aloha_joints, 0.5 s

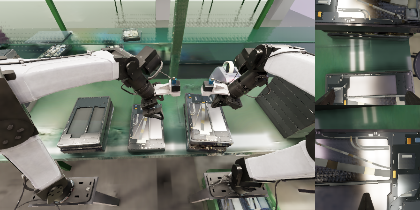R joints -5 83 69 -72 -23 -89, 259 -263 150, 10 38 -92, 99 -11 6, 0. L joints -46 106 90 -53 22 43, 252 -45 153, -2 -51 -86, -100 6 -1, 94. Camera -71 -17 557, 64 -3 -77, -3 -100 1
[-0.805, 1.844, 1.579, -0.918, 0.385, 0.750, 0.99, -0.084, 1.442, 1.198, -1.259, -0.400, -1.545, 0.00]

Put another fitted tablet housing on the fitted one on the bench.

[-0.910, 2.036, 1.802, -0.907, 0.349, 0.636, 1.00, -0.319, 1.496, 1.212, -1.406, -0.427, -1.850, 0.00]
